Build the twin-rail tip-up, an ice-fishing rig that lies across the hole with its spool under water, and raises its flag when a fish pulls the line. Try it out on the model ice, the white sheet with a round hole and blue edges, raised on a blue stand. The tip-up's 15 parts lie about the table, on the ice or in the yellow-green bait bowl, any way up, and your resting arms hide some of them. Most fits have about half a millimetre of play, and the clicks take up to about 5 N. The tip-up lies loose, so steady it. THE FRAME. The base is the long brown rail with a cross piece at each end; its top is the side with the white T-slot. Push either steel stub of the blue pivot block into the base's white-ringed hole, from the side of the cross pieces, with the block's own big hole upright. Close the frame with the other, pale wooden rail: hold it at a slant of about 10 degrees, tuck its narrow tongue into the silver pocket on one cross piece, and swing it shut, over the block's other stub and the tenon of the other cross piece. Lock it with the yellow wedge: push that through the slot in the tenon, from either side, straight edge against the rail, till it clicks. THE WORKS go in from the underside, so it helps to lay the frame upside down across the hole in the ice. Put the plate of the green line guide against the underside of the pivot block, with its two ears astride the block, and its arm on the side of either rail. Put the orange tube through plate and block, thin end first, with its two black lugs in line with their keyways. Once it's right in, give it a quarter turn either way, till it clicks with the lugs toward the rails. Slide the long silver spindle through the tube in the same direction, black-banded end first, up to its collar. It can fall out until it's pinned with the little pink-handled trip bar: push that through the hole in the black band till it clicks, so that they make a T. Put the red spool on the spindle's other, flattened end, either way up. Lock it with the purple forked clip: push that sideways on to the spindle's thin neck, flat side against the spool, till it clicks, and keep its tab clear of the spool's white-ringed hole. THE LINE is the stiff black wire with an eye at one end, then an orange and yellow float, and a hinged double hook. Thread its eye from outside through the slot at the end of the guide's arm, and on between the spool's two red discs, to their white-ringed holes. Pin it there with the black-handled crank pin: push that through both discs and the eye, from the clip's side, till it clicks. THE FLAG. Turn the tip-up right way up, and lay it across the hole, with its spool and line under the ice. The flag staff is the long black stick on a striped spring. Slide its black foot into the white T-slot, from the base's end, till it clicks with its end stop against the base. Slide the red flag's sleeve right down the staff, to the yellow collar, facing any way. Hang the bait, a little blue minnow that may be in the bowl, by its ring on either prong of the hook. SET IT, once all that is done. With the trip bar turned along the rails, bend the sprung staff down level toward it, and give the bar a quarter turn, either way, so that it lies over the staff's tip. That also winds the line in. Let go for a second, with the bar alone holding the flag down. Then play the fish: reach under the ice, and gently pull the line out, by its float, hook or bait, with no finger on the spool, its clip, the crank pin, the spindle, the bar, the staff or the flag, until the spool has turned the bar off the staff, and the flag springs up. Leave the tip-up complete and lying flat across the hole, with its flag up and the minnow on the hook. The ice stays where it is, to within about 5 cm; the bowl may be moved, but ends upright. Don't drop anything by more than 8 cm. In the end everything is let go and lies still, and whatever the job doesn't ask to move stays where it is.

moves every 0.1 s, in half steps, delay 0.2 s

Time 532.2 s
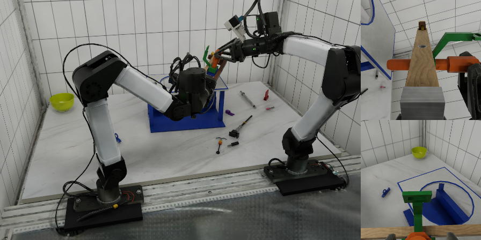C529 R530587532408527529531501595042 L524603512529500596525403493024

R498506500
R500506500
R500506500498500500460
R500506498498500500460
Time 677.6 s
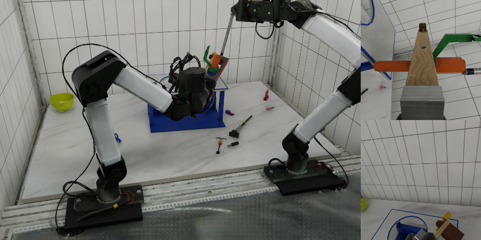C529 R542549530451513586587515547011 L524603512529500596525403493024

R503472495506500512490
R503472495506500512490
R503472495506500512490
R503472495506500512490
R503474495506500512490
R505478497504500509490
R504486499
R504492499
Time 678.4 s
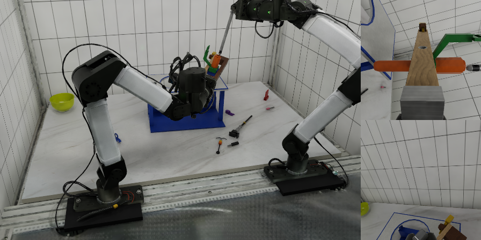C529 R542546529451510586586518547011 L524603512529500596525403493024

R504494499
R504496499
R502500500
R502506502
R500512502
R500516502
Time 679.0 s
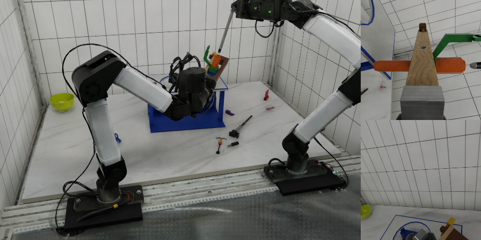C529 R542545529451508586586519547011 L524603512529500596525403493024

R500514502
R500508502
R500506502
R500508502
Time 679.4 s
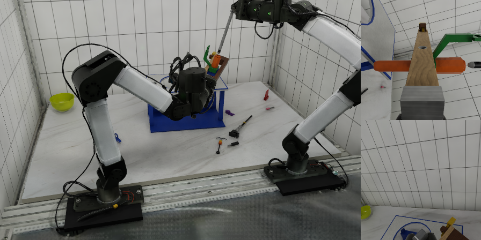C529 R542547529451508587586519547011 L524603512529500596525403493024

R500508502
R500508502
R500508502
R500508502
R500510502
R500508502
R500510502
R500508502
R500508502
R500508502
R500508502
R500508502
R500508502
R500508502
R500508502
R500506500
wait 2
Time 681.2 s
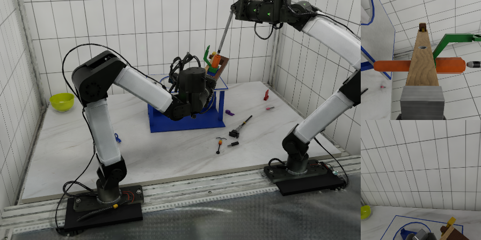C529 R542547529451508587586519547011 L524603512529500596525403493024

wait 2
R500508500
R498514500
R498518502
R496514501
R498508500
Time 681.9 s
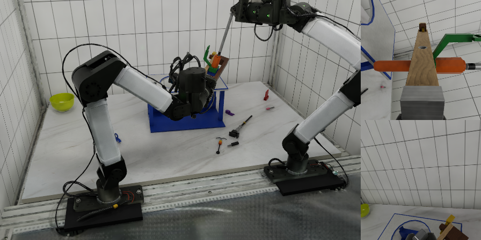C529 R542549529451509587586518547011 L524603512529500596525403493024

hold
hold
R502496500
R502496500
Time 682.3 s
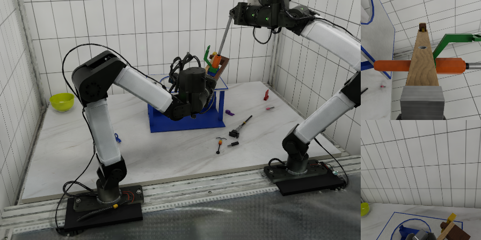C529 R541551529451509587586519547011 L524603512530500596525403493024

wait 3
R500504500
R498510502
R496512501
R493514503
R493514503
R496512501
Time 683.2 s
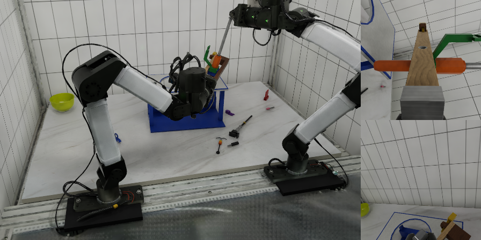C529 R541553530451509587586519547011 L524603512530500596525403493024

R496512501
R496512501
R496512501
R496512501
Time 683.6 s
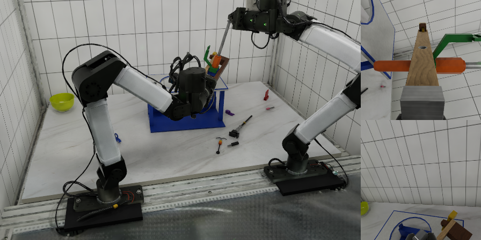C529 R540555530451509587586519547011 L524603512530500596525403493024

R496512501
R496510499
R496510501
R496512501
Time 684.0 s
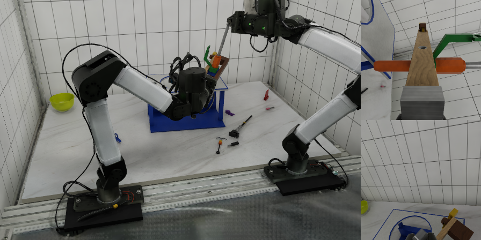C529 R539558530451509587586519547011 L524603512530500596525403493024

R496510501
R496510501
R496512501
R496512501
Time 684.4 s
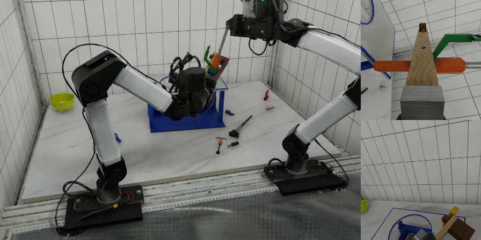C529 R539560530451509587586518547011 L524603512530500596525403493024

R496512501
R496510501
R498510500
R498510500
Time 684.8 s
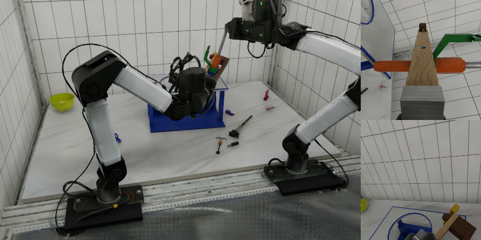C529 R538563530451510587586518547011 L524603512530500596525403493024

R496512501
R496510501
R496512501
R496512501
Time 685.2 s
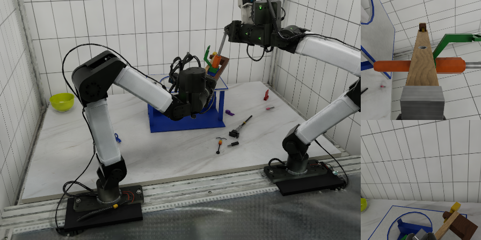C529 R538565531451509587586518547011 L524603512530500596525403493024

R496512501
R496512501
R496512501
R498510502
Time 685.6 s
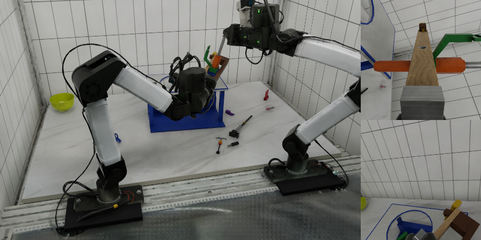C529 R537568531451510586586518547011 L524603512530500596525403493024

R498510502
R498510502
R496510501
R496512501
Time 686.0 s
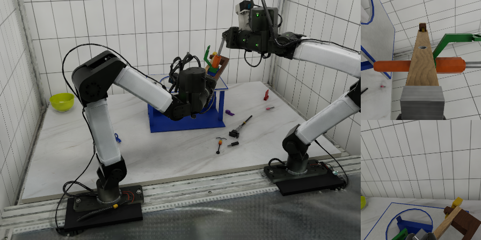C529 R536570531451509586586519547011 L524603512530500596525403493024

R496514501
R496512501
R496512501
R498510502
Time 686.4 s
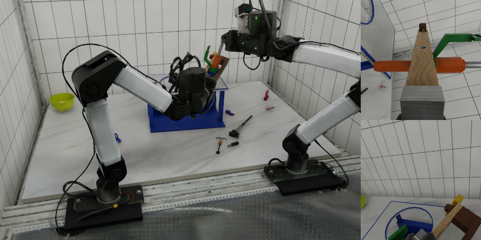C529 R536573531451510586586518547011 L524603512530500596525403493024

R498510502
R496512501
R496512501
R496512501
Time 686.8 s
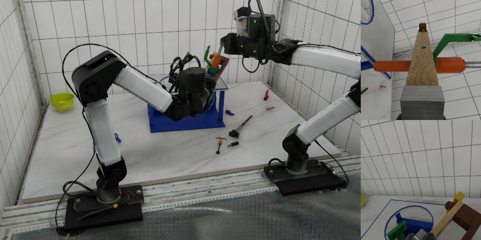C529 R535575531451509586586519547011 L524603512530500596525403493024

R496512501
R496512501
R498512502
R498512502
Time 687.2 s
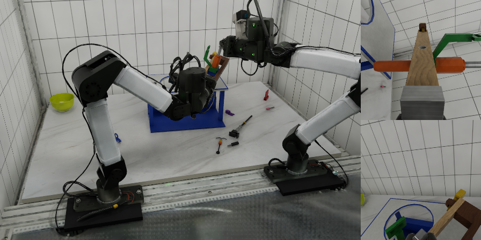C529 R534578531451509586586518547011 L524603512529500596525403493024

R496512501
R496512501
R496512501
R496514501
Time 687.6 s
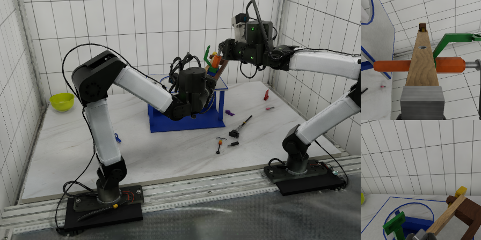C529 R534580531451509586586519547011 L524603512529500596525403493024

R496514501
R495514503
R495514503
R495514503
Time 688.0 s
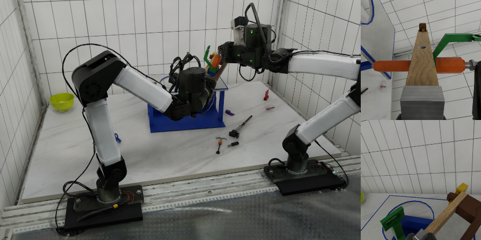C529 R534582531451509586586519547011 L524603512529500596525403493024

R495512503
R498506502
R498504502
R498504502
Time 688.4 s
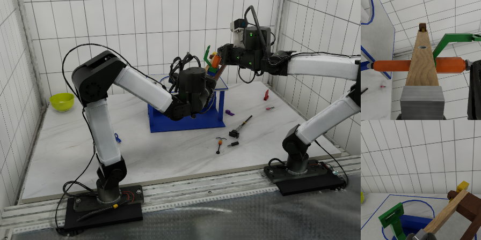C529 R533583532451508586586519547011 L524603512529500596525403493024

R498504502
R498504502
R498504502
R498504502
R498504502
R498504502
R498504502
hold
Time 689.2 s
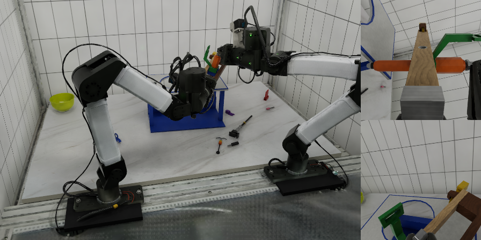C529 R533584532451508587586519547011 L524603512529500596525403493024

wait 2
R500502500500498500517
R500502500500498500517
R500502500500498500514
hold
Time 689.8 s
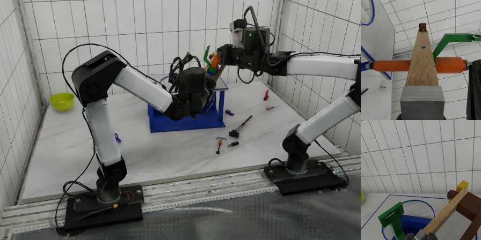C529 R533584532451508587586519547019 L524603512529500596525403493024

hold
hold
hold
hold
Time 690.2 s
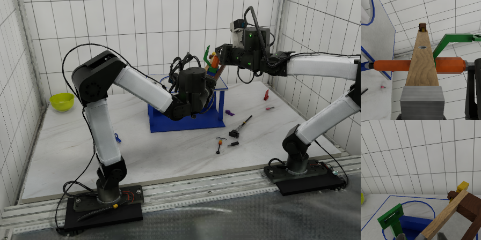C529 R533584532451508587586519547026 L524603512529500596525403493024

R507498487
R514496474
R515496477
R516500475
R515508479497504495500
R513514480497504493500
R514512483497504495500
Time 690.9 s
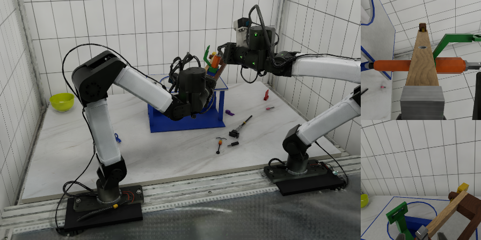C529 R535581528449506586585521549026 L524603512529500596525403493024

R518512486497504495500
R516510485497504495500
R516508483497504495500
R513510487497504495500
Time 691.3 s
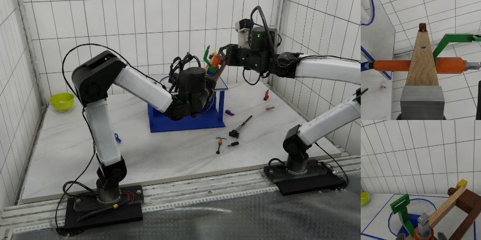C529 R536581525449506586585520549026 L524603512529500596525403493024

R512510492497504495500
R509512498497504495500
R505512497497502495500
R504512499497502495500
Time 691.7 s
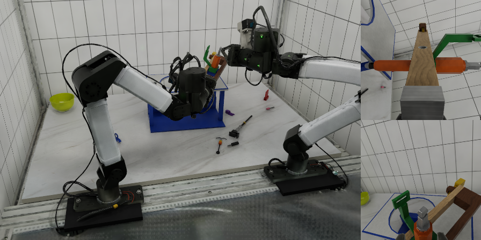C529 R537581523450506586585520548026 L524603512529500596525403493024

R503510497
R503508497
R502508498
R504508499
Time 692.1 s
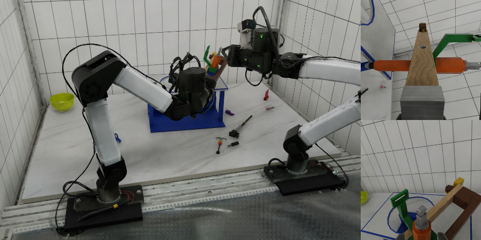C529 R537581523450506586585519548026 L524603512529500596525403493024

R504508499
R504508499
R504508499
R504508499
R504506499
R502504498
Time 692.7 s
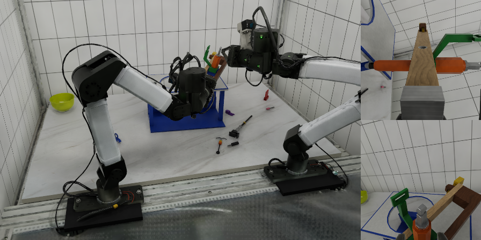C529 R538582523450507586586519548026 L524603512529500596525403493024

hold
hold
hold
hold
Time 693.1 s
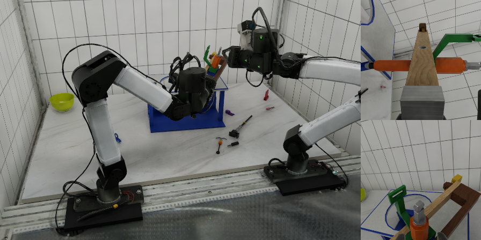C529 R538583523451508587586518547026 L524603512529500596525403493024

R513496507497506503500
R530496513495514503500
R550492522492524506500 L495490493497502493490
R568488527492532508500 L489480485496506489490
R585480531493540513500 L481470473494510480490
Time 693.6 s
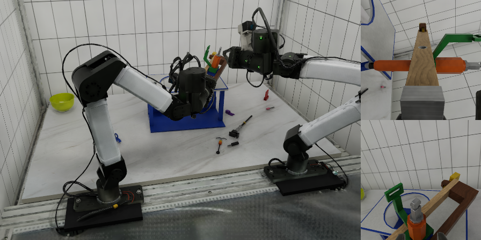C529 R539584523453510588587519545026 L524603512529500596525403493024

R594476529493544513500 L473460465491512475490
R601476525495546515500 L468468458488514471490
R604478521495548513500 L467480454484516472490
R581484514495536511500 L479500465486514480490
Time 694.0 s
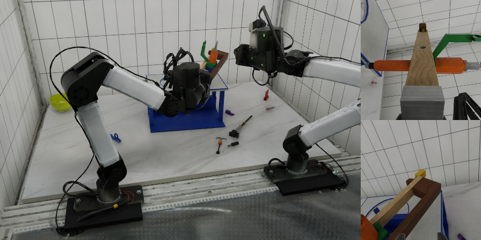C529 R553582528472512595594525524026 L519595508533498594512401493024

R577490515494538509500 L480518463484516482490
R582494518494542509500 L479528458481520477490
R581508531490548506505 L474540451479522475490
R575522539487550503505 L472538453480522471490
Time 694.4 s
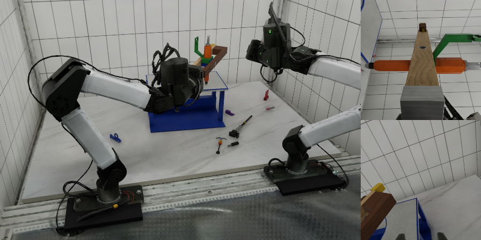C529 R565581530491513599595531505026 L515594502539498592499400498024

R560538550484546500500 L478538460481518473490
R551548555482544498500 L485540466482516478490
R537536543488532499500 L495532476486512482490
R536534541489530502500 L496528481487510485490
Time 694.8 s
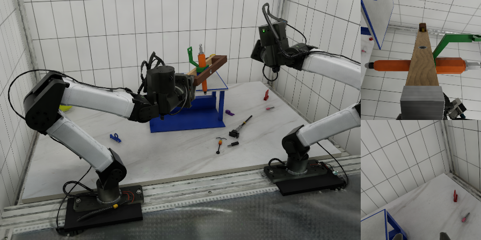C529 R576588538516521596593529478031 L509598495547499588486401507024

R540536542489530504500 L496524483489510485490
R543532538491530504500 L496520483490508488490
R543538538489530504500 L497512487494506490490
R547540539489530504500 L501506494495504495490
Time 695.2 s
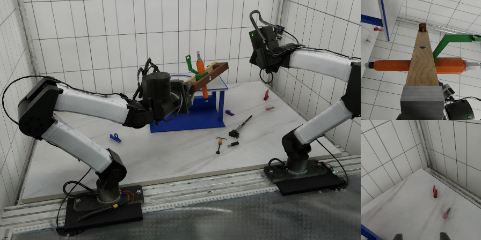C529 R581597545532529590589525461031 L508602493551501586480403512024

R547538537489530504500 L501504496
R552542534489530504506 L500506498
R552544532491530504506 L500504498
R553542530491528504500
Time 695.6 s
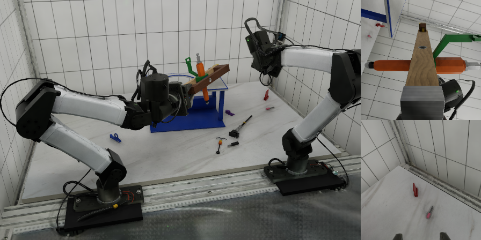C529 R587604550544535583582521447032 L508603492552501585479403514024

R555546529490528506500
R557550527490530506500
R556550525490528506500
R546556531488526506500
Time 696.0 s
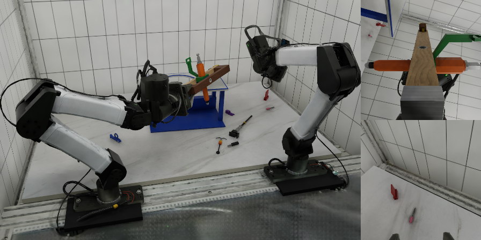C529 R598614554558542570571516432036 L509603492552501585479403514024

R537558537488526506500
R532560542490526508500
R514562546490520506500
R499562549493516505500
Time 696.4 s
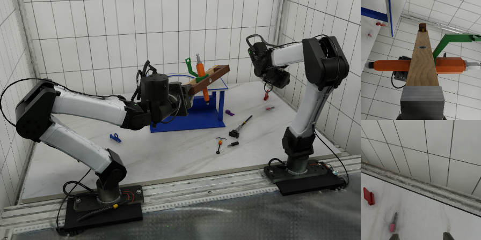C529 R604625559566548558561511421036 L508603492552501585478404515024

R486560552493512505500
R478560552493510503500
R472558551496508501500
R470554542496506499500
